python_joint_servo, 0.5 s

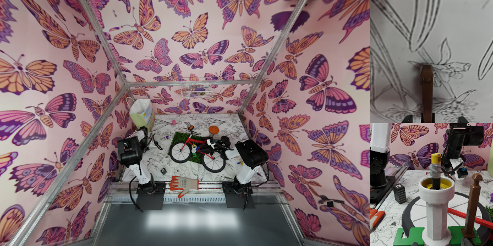R joints 19 104 26 72 -76 -5, 241 -57 146, -7 100 -2, 100 7 1, 34. L joints 13 107 66 -52 -19 83, 288 428 29, -11 28 -95, -94 -35 0, 38. Camera -116 49 883, 64 1 -77, 0 -100 -2
right.servo_j([0.324, 1.807, 0.448, 1.262, -1.325, -0.093])
right.gripper.move(0.034)
left.servo_j([0.235, 1.866, 1.144, -0.899, -0.323, 1.456])
left.gripper.move(0.038)

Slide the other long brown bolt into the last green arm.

right.gripper.move(0.035)
left.servo_j([0.248, 1.896, 1.125, -0.837, -0.321, 1.476])
